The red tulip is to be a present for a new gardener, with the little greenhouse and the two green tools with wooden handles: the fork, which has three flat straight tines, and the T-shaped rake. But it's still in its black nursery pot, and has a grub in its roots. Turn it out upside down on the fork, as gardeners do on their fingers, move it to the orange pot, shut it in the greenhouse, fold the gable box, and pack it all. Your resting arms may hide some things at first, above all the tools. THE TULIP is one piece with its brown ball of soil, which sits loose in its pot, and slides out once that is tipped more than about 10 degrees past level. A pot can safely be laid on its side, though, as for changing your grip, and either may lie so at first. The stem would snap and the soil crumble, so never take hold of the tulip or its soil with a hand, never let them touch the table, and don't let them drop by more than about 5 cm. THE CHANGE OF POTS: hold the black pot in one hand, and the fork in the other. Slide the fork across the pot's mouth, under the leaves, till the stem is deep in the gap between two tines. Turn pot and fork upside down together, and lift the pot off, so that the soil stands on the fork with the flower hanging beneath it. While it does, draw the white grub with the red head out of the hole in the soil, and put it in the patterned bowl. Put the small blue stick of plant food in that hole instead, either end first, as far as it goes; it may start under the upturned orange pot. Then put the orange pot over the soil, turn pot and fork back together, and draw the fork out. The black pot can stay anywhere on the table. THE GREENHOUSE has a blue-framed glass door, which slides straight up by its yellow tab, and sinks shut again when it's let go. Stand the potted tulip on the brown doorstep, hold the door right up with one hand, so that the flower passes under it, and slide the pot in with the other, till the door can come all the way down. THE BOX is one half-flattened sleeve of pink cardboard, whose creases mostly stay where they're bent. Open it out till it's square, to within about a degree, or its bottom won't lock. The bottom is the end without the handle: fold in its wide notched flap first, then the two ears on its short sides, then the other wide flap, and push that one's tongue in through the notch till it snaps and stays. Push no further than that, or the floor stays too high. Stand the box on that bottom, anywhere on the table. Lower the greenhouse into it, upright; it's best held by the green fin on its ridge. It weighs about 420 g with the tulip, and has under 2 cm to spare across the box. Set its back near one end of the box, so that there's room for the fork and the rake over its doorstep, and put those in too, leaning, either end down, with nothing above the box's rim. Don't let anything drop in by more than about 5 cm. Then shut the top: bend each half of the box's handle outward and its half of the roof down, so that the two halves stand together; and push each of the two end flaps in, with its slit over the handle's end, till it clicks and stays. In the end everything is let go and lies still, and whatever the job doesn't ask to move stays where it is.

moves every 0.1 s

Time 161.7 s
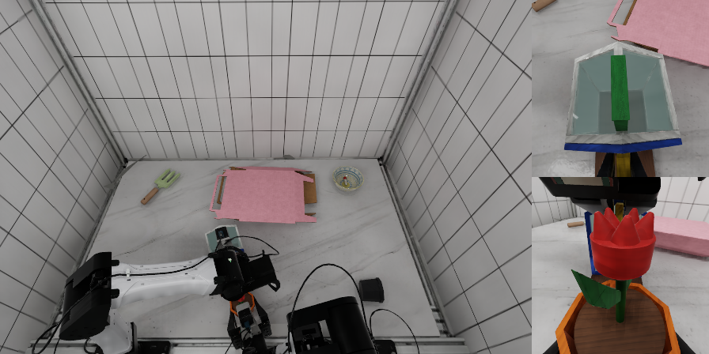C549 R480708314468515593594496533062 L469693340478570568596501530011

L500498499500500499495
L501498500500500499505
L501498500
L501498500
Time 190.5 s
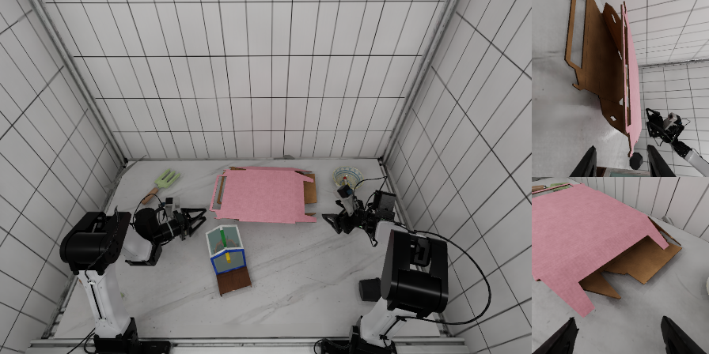C549 R552698385439548564572500569073 L444705386580518557522402500044

L508502486500508499500
L508502486500508499500
L508502487501507499500
L507502488501506499500
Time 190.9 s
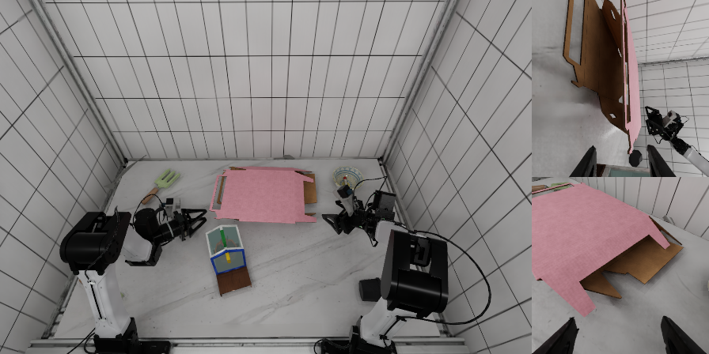C549 R552698385439548563572501569073 L444705385581518556522402500044

L507502489501506499500
L506501490501506499500
L506501490501506499500
L506501490501506499500
L507498498502503499500
L507495506503501499500
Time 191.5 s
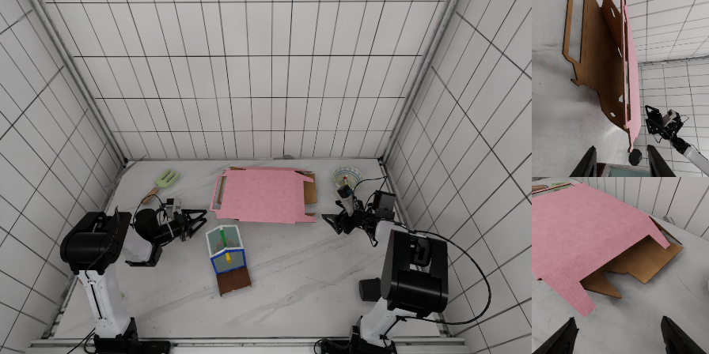C549 R552698385439548563572501569073 L445705385581518555522402500044

L514496508503502497495
L519496508503503495495
L525497505503504494492
L527496502503506493494
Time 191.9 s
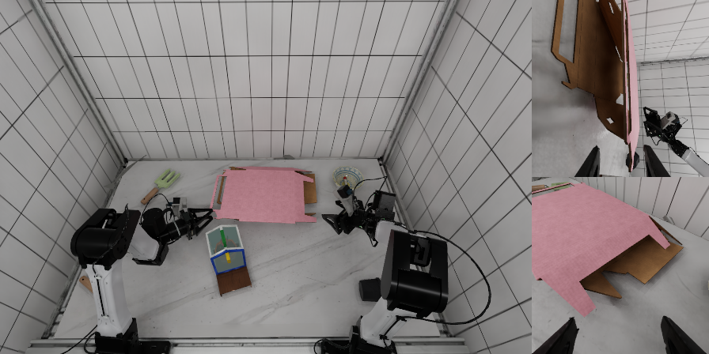C549 R552698385439548563572501569073 L451706387583515554518402500036

L527493504503505493500
L525491506504505493500
L522491507504503493500
L519492507503503494500
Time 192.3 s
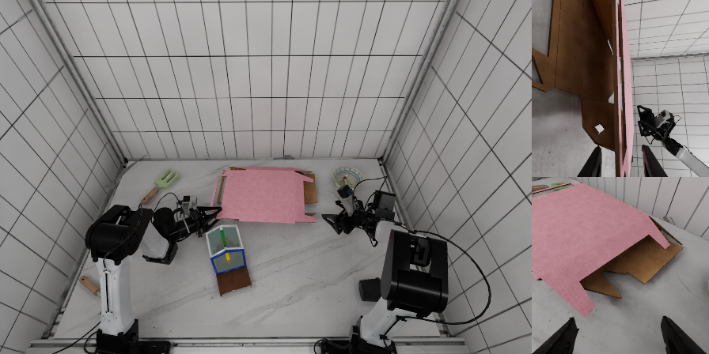C549 R552698385439548563572501569073 L458706389585510551512401499035

L513494505503502496500
L511494504503502496500
L510495503503502497500
L511497503502502497500
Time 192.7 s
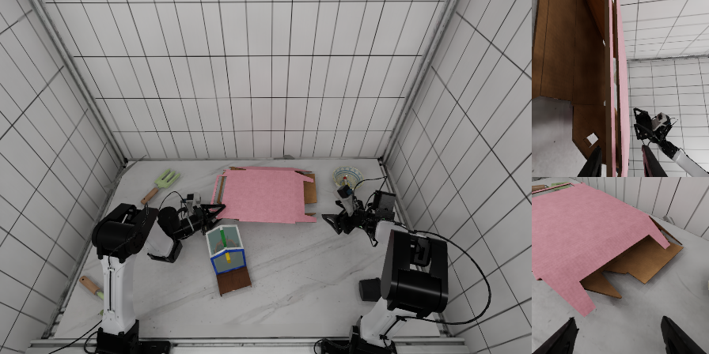C549 R552698385439548563572501569073 L461705391585507552509400499035

L510497501502502498500
L508497501503502498500
L507497501503502498500
L505499500501502499500
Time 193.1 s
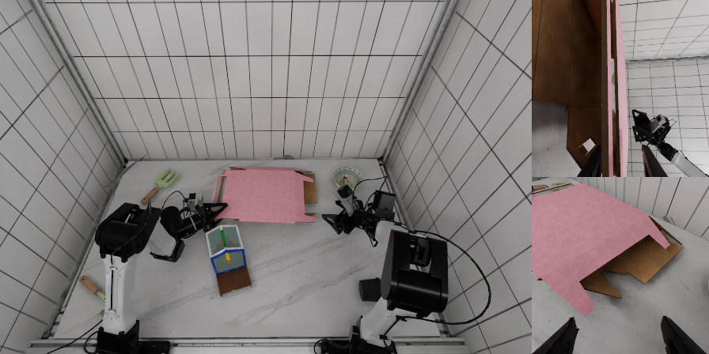C549 R552698385439548563572501569073 L463705392585506552507400499035

L503500498500502500500
L502500497
L502500497
L502500497
L502500497
L502500497
L502500497
L502500497
L502500498
L502500498
L502500498
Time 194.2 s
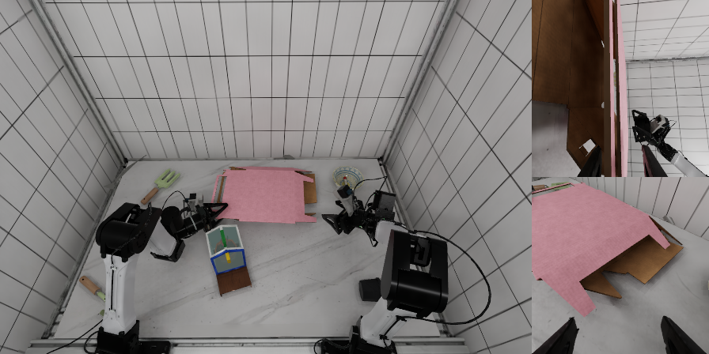C549 R552698385439548563572501569073 L463705392585506552507400500035

L501500498
L501500498
L501500498
L501500498
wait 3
L501500500500500500465
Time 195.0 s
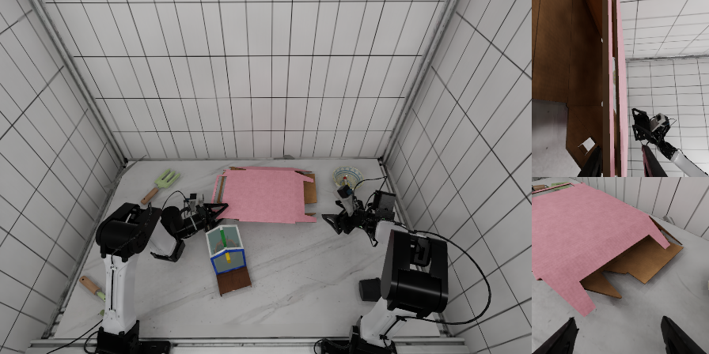C549 R552698385439548563572501569073 L463705392586506551507400500024

L500500500500500500465
L500500500500500500486
hold
hold
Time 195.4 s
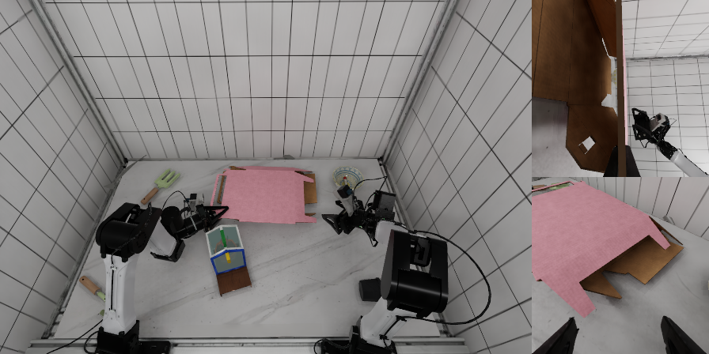C549 R552698385439548563572501569073 L463705392586506551507400500003

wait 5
L497500500501502500498
L495501499501504500498
L491501499501506500498
L488501500501507501498
R498502502 L484501501501508501498
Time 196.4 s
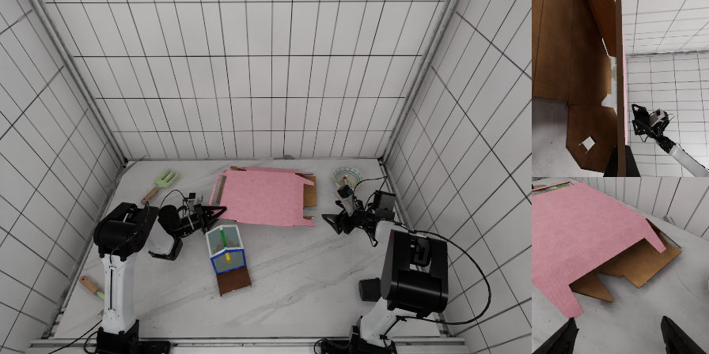C549 R552698385439548563572501569073 L461705391588506547507400500003

R495504505500501499500 L483500501501509501498
R491506509 L482500501501509500498
R488508513 L483500500501510500498
R486510516 L484501499501510500498
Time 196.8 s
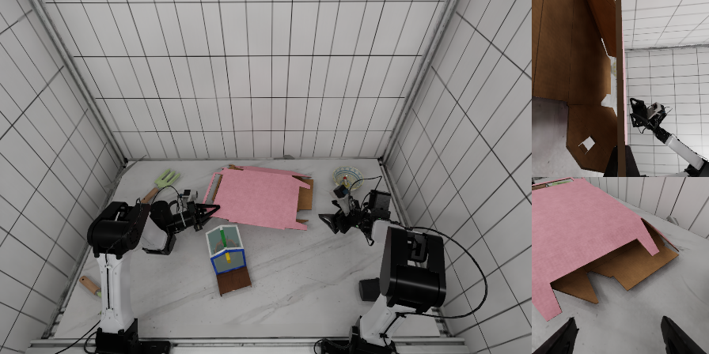C549 R549700387438548562571501570073 L455705393591506541507400498003

R488510518501503499500 L485501498501510500498
R492507516502504499500 L489501497501508500498
R494505515502504499500 L491502497501508500498
R495504514502504499500 L492502498500507500498
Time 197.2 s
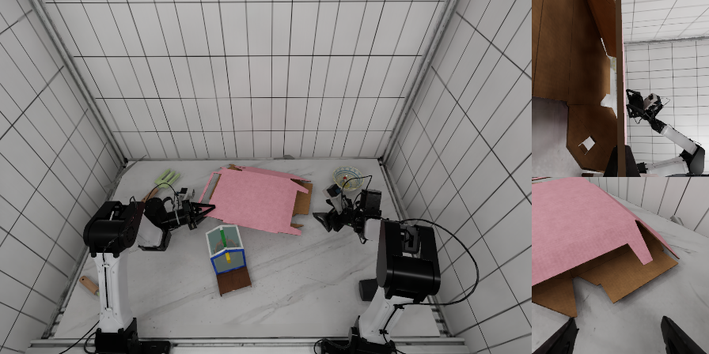C549 R545703391438548562571501570073 L451704393594505535507400497003

R495504512501504499500 L493502499500506500498
R495504511501504499500 L492501499500505500498
R498502509501503499500 L495502499500504500498
R498502509501503499500 L495502499500503500498
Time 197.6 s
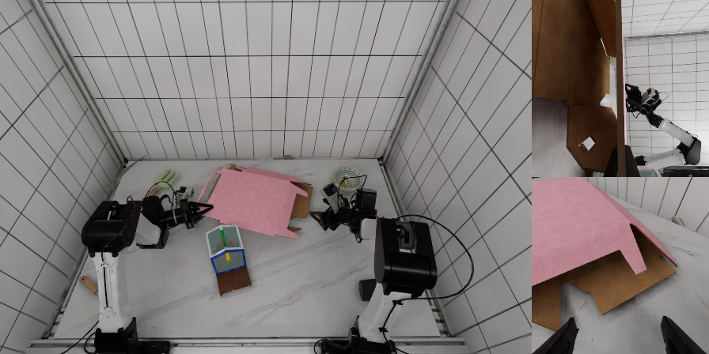C549 R543705393439548563572500570073 L450704393595505531506400497003

R498503508500503499500 L494502500500503500498
R498504505 L496501501
R500503502499501500500 L498501502499500500498
R502502501 L499501502
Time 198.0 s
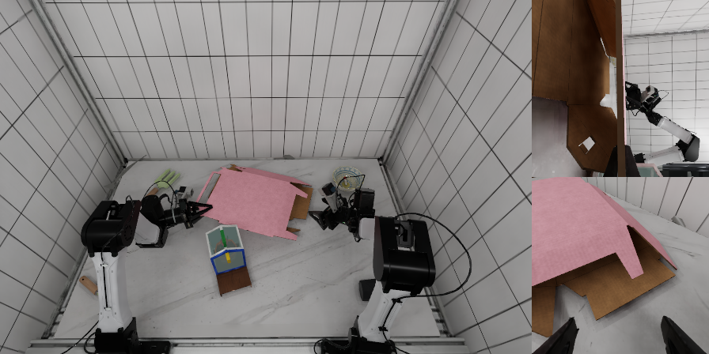C549 R542705393439548563572500569073 L449704393595505530506400497003

R502502501 L499501502
R502502501 L499501502
R501502501
R501502500
R501502500
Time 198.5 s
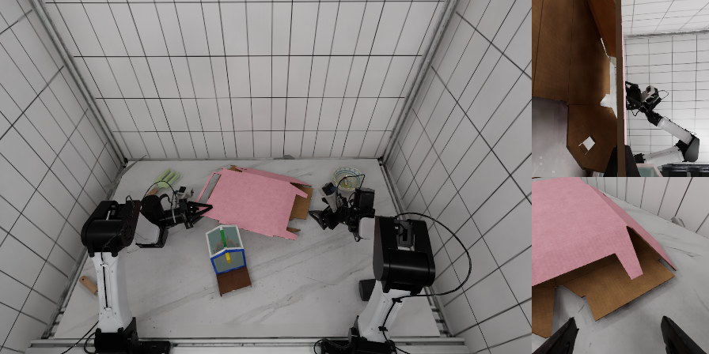C549 R542705394439547563572500569073 L449704393595506530506400498003

R501502500
R501502500
R500502500
R501502500
R501502500
R501502500
R501502500
R501502500
R501502500
hold
R498503503499502499500
R496505507
R493509513500503499500
R488512517
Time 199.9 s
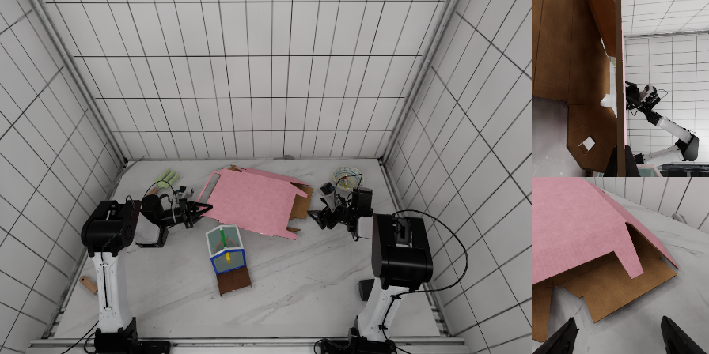C549 R541708395439549563572502569073 L449704393595506530506400498003

R484514521502503500500
R484514524503503500500
R484513526504504500500
R485511527505504500500
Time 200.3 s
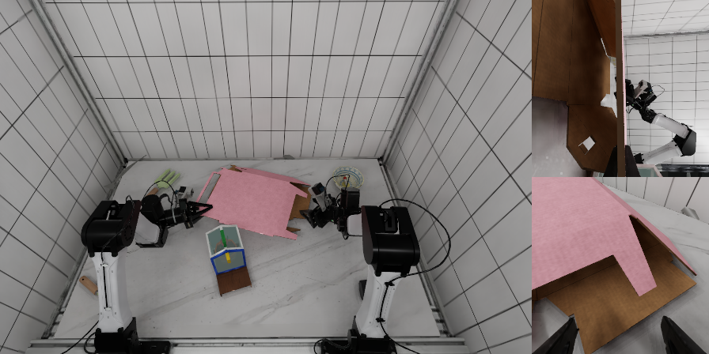C549 R535715401439549562572503569073 L449704393595506530506400498003

R487510525505504500500
R489509522505504500500
R493509516504503500500
R496509512504503500500
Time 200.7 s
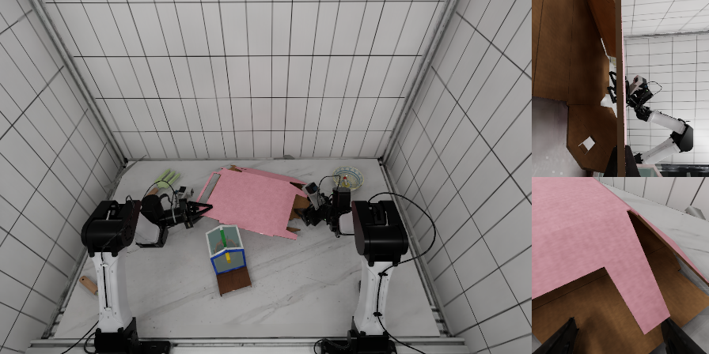C549 R531720406439547564573502568073 L449705393595506530506400498003

R499510507503502500500
R500511505502502500500
R500507503
R500507504
